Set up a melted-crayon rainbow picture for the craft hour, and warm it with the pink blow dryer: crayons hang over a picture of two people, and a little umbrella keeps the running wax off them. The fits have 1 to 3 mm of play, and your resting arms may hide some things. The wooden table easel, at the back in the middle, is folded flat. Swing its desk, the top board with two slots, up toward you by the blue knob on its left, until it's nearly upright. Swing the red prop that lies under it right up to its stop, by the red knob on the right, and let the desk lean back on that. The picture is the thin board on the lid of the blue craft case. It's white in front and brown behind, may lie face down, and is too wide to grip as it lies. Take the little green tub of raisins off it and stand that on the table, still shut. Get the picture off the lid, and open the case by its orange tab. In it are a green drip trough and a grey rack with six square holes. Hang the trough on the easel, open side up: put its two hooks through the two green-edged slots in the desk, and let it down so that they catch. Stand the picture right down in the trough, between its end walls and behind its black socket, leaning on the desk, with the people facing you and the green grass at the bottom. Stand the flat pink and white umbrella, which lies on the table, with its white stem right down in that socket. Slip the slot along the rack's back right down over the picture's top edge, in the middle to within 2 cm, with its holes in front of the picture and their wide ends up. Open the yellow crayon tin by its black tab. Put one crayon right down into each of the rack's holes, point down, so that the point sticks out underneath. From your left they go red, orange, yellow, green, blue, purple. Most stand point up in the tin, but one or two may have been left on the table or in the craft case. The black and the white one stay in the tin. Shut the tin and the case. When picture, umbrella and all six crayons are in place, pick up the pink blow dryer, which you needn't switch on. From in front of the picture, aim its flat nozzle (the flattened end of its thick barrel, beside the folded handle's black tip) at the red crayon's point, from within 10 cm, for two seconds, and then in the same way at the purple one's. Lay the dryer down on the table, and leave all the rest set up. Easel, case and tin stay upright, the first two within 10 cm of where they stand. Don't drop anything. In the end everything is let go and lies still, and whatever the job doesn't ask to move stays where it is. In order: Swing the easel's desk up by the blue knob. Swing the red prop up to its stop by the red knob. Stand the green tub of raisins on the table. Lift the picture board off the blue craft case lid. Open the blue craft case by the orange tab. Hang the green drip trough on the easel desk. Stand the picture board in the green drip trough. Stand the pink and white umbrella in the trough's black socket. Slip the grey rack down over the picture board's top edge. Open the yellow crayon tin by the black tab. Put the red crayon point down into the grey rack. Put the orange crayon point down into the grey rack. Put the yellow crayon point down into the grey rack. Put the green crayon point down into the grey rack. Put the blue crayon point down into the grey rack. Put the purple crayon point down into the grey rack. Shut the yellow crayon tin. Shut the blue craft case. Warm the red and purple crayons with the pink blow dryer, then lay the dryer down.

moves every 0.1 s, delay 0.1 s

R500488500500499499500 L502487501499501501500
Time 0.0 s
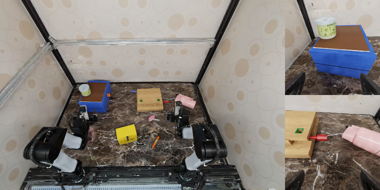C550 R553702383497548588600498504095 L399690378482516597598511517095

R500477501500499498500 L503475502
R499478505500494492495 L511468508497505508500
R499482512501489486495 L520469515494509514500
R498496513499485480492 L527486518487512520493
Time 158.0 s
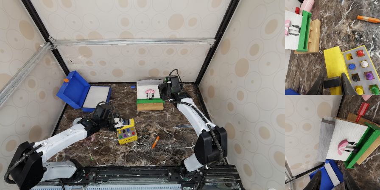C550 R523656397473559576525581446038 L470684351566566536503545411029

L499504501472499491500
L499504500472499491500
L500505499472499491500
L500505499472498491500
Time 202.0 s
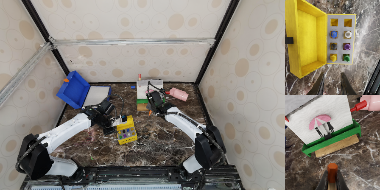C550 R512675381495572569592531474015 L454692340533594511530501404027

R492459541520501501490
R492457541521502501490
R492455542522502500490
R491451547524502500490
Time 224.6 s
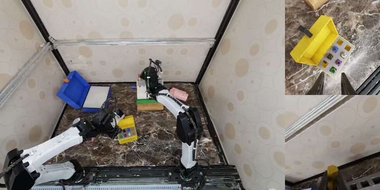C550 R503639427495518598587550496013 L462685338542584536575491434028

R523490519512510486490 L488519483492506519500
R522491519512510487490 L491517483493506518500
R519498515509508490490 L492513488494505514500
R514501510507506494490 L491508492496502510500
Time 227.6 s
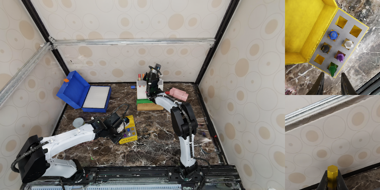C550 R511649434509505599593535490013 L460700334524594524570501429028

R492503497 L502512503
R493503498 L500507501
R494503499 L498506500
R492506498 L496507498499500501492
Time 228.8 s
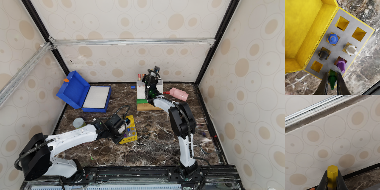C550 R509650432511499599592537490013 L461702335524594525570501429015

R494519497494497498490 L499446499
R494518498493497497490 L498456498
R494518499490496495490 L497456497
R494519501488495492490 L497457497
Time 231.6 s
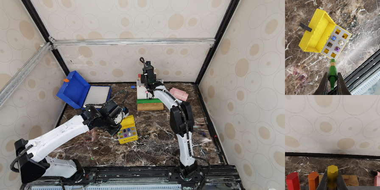C550 R503659435496541591600500505013 L461673335524594525570501429015

R501497501
R500498500
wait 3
R499501499 L501494508503497494490
R499503497 L501487515507494489490
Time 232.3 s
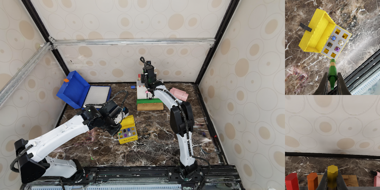C550 R503658435496541591600500505013 L461673335524594525570501429015

R498505496 L501480522510491483490
R498507494500499500490 L502478524512491481490
R498509493 L505479526513491479490
R499512492 L507479527514491479490
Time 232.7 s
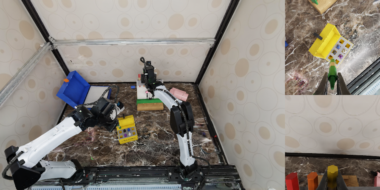C550 R503658435495540592600500505013 L460667341535586538576498435015

R498512492 L508478529515492478490
R498512493 L509475531516492477490
R499512494497500499514 L509474532517493476490
R500512494497500499511 L510474532518494476490
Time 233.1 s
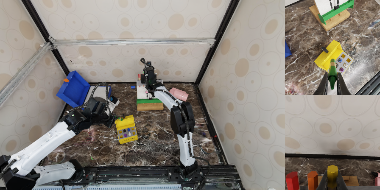C550 R503659435495538592600501505014 L460660350547570555582490443015

R499511494497500499509 L510475533519495476490
R499509495 L510474533520495476490
R500499484 L509474533521496476490
R500491473 L509473533523496475490
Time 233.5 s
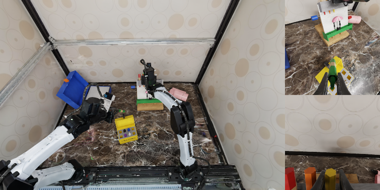C550 R504662434496541591600500505024 L460657358553553566583484446015

R498480462499500503500 L508473533524497475490
R495474457497500507500 L507472532526498475490
R489467462495501514500 L507473532527499476490
R487463467494502521500 L507475532527499477490
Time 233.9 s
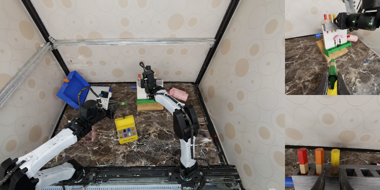C550 R502660424493544590600502507024 L460654367557529577582477447015

R484464470491503525500 L506477531528500477490
R481463471489502527500 L504474529529500477490
R479462470488503528504 L502472525530501478490
R480463467487503528505 L502469520530502479490
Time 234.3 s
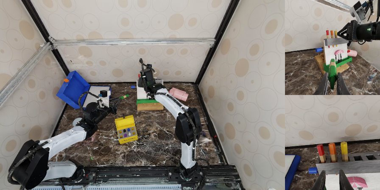C550 R496653416486550585597523503024 L462655379558504582579474445015

R480467466485504527500 L500469509524502484490
R481470465484504526500 L500472499518502489490
R481475466483505526500 L499474493513502493490
R481482466482506525500 L499484493508502495490
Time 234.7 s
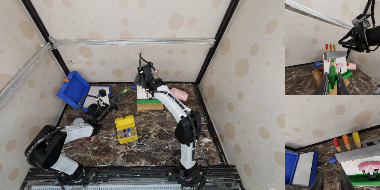C550 R490645409476556579589546495028 L462650384557482580576474441015

R481489466480506524500 L500493495504502497490
R481493467479506523500 L500498496503502498490
R480498469479507522506 L500501497
R479504470478507520506 L500503499
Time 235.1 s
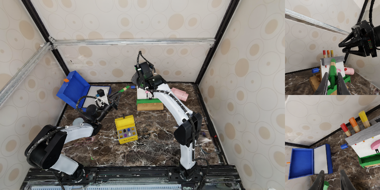C550 R484639400466562571575563481029 L462646383557476578574475438015

R484508479482506514500 L501505500
R485510481483506512500 L501506501
R488508483484506511500 L501505501
R488505483486505510500 L500504501
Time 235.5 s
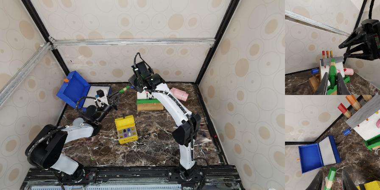C550 R479640394460567563564569466033 L462646382558475578574475437015

R490502486489504509500 L500502501
R491502488490503507500
R492502490491503506500
R491501490492503506500
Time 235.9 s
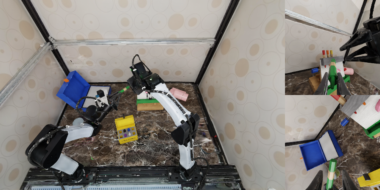C550 R476641390457570557555570455033 L462646382558475578574475437015

R491502489491503505500
R491502489491503505500
R493501491493502505500
R496503493494502503500
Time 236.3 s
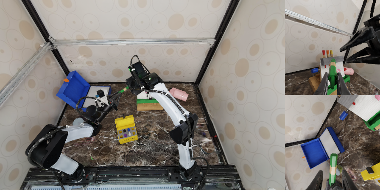C550 R474641388455571554551570450033 L462646382558475578574475437015

R497503495496501501500
R498502496
R498501497
R498500498
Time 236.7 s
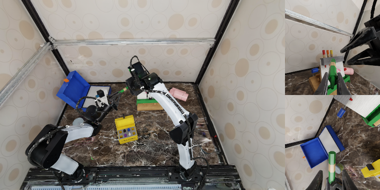C550 R474642387455572552549569447033 L462646382558475578574475437015

R498500498
R498500499
R498501499
hold
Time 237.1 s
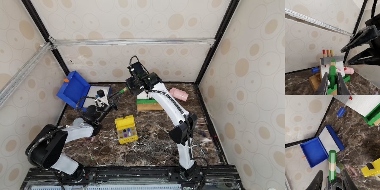C550 R474641387455573552549569446033 L462647383558476578574475438015

hold
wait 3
R496506506
R492512510
R492513511
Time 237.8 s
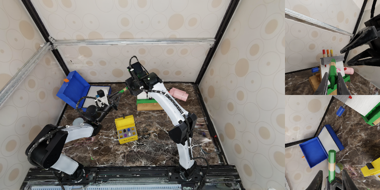C550 R473643387455573551550568446033 L462647383558476578574475438015

R490513512
R491510511
R492508511
R494507509
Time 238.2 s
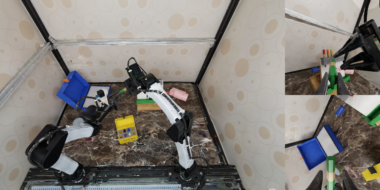C550 R471646390456574551550567445033 L462647383558476578574475438015

R494507508
R494507507
R494507508
R494508508
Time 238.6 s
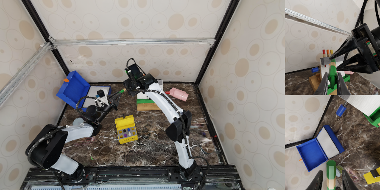C550 R470648391455574551550567445033 L462647383558476578574475438015

R494508508
R495506507
R496504505
R497503504
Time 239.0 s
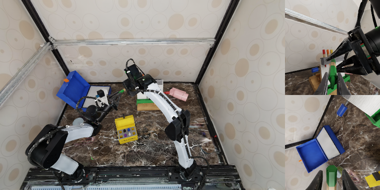C550 R469650393455574551550567445033 L462647383558476578574475438015

R498501503
R498500503502500501492
R498500503502500501492
R499501502501500500484
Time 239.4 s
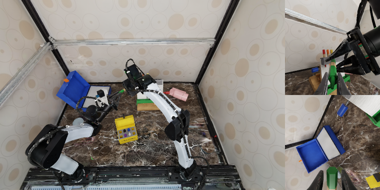C550 R468651393455573551550568446029 L462647383558476578574475438015

R500500501501500500484
R501499500501500500487
R501500500501500500490
R501499500501500500494
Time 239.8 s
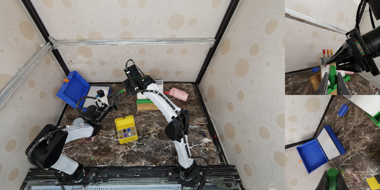C550 R468651394455573551549568446015 L462647383558476578574475438015

R501497499501500500494 L501498499
R502496498501500499494 L501497498
R502496498 L500496499
R502496498 L500497499
R502496498 L499497499
R502496498 L499497499
R502496498 L499497499
R502497498 L500497499
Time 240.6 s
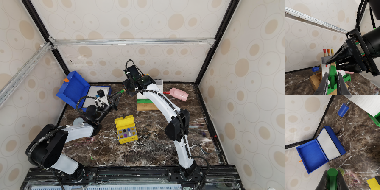C550 R468652394455573552549569446015 L462647383558477578574475438015

R502497499 L500498499
R502499499
hold
hold
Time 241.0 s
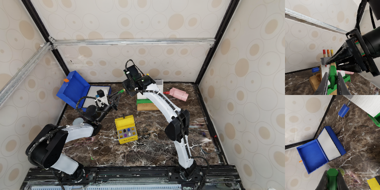C550 R468651394455573552549569447015 L462647383558476578574475438015

L500500500500500500522
L500500500500500500522
L500500500500500500517
hold
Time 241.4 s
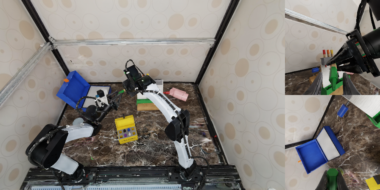C550 R468651393456573552551568447015 L462647383558476578574475437034

R499498502
R499499502
R499499502
R499499502
R499499501 L492503490
R499499502 L485507480
R499499502 L484511471496500505500
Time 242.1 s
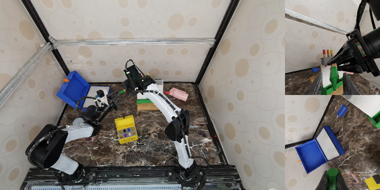C550 R468651393456573552551568447015 L461647382558476578574475438035

R499499501 L488511470494500510500
R508496509506500499490 L497513475490502517500
R518493517513499497490 L505524481485503523500
R527490524519499494490 L510538487480503528500
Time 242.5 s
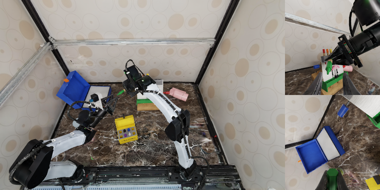C550 R468652393456573552551568448015 L457644372558479579576479438035

R533484531525499492490 L513543489478504530500
R533478535528500490490 L513542488478506531500
R531478535529499489490 L510541486479506531500
R531479535529500487490 L508542484480508531500
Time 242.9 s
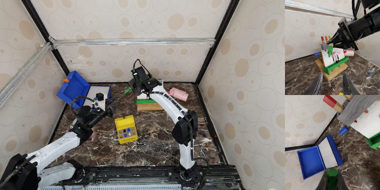C550 R478650400460565564557573461015 L460648369563504578577488438035

R532481535528501486490 L507543481480509531500
R533480535528503485490 L506543479481510530495
R533478535528503484490 L506542478482512530495
R534477534527505483490 L506545478482513529500
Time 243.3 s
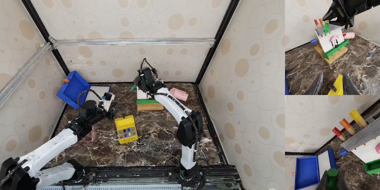C550 R488648408468553578566572478015 L463655364564531570574498433032

R535476533527505483490 L505548478482513529500
R536475532526507482490 L505549477482514529500
R537476531525508482490 L504547476483515528500
R537474531524509481490 L503546477484515527500
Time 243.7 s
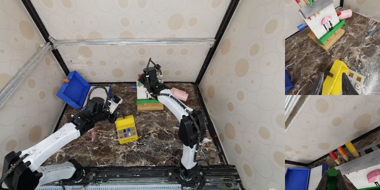C550 R498645417479539590576564490015 L466665359561556556565505424031

R537476531523510481490 L501546477484516526500
R537480531521511480490 L500545476485516526500
R535487531518512480490 L499543477485517524500
R524499525512509484490 L497533480488513519500
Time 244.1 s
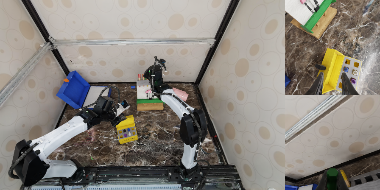C550 R509636425492520598585552497015 L469676354554575539552507415031

R521509524509509485490 L497530482489512517495
R519513522507509486490 L497527482490512516495
R519513522507509487490 L499526483490512515500
R515515518504507490490 L496522486491509512500
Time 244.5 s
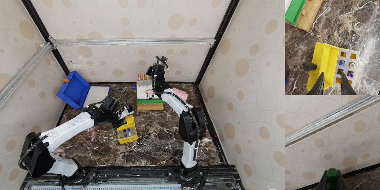C550 R515633430501509600591541495015 L470683350546585527541507409027

R509520513502505493490 L495520487492508511500
R505523509500503495490 L495517488493507510500
R502526508499502497490 L497515489493507509500
R502529508499502497490 L496516489493506509500
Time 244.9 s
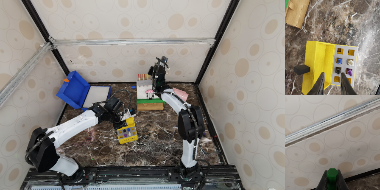C550 R518634432506504600593537493015 L470686349542589520534505406027

R502529509498502497490 L496515489493506508500
R501530509498502497490 L496515489493506508500
R501530509498501498490 L496515489493506508500
R502527508498501498490 L496513489494505507500
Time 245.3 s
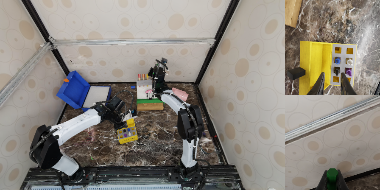C550 R518636433506504600593536493015 L470689348539591516530504405027

R502524508498501498490 L495511490494503506500
R502521508498501498490 L495509491495502505500
R501521507498501498490 L495508492495502505500
R501522507497501498490 L495508492496502505500
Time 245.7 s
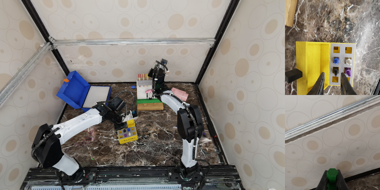C550 R518637433507503600593536493015 L470690347537592514528503404027

R501522507497501498490 L495508492496502505500
R501520506497501498490 L495508493496501504500
R501513504 L496505496497501503500
R501504501 L498502498
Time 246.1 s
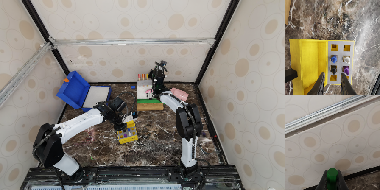C550 R518643434507505600594534491015 L469691345534593511526501404027

R501497500
R501495500
R500497500
R500498500
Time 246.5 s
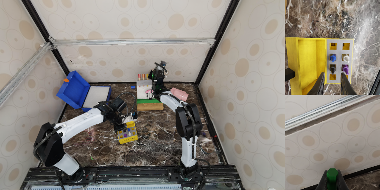C550 R518644435508505600594534491015 L469692345533594509526500403027

R500498500
R500498499
R500498500
R500498500
R500498500
R500498500
R500498500
R500498500
R500498500
R497502499 L504510502
R494507499 L508520503
R492511499 L510526503
R491516499 L509531501
R491523499 L508529500
R488527499 L508526501
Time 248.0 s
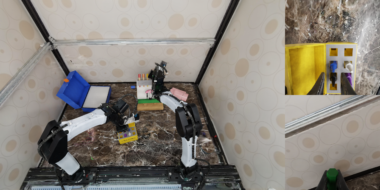C550 R519643435509503600593535491015 L472698346533594509525501403027

R489523499 L506519501
R491516499 L503513500
R493510499 L501509499
R494509499 L499508498
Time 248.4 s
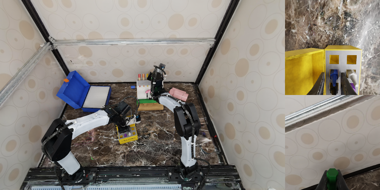C550 R518647435509504600593535490015 L474702347534594510525502403027

R493512499 L498508497499498500492
R493514500 L498507496499499500492
R494513500 L499504497499499500485
R494511499 L501500499500500500487
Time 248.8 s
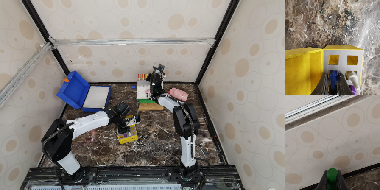C550 R516650434509504600593534490015 L473703346534594510526501403017

R495510497 L500499500500500500490
R495512496 L500499500500500500491
R495513496498498500490 L500485500500500500495
R495515495497497499490 L500471500500500500495
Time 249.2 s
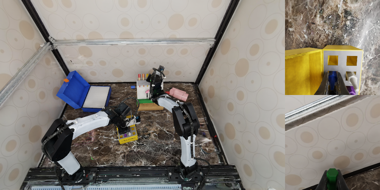C550 R517650434510502599593535490015 L473704346534594510526501403013

R495515496496497499490 L500457500500500500495
R495514497495497499490 L499447500
R495514498494497498490 L498456498
R495515499491496495490 L498453497
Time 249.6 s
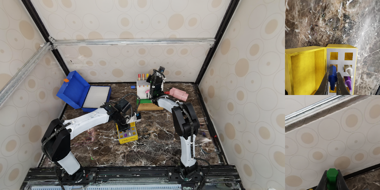C550 R517650433510500599593536490015 L474695347532594509526500404013

R496515500489495493490 L497452497
R496515500488495492490 L497457497
R495515501487494491490 L497459496
R495514502487494491490 L496463495
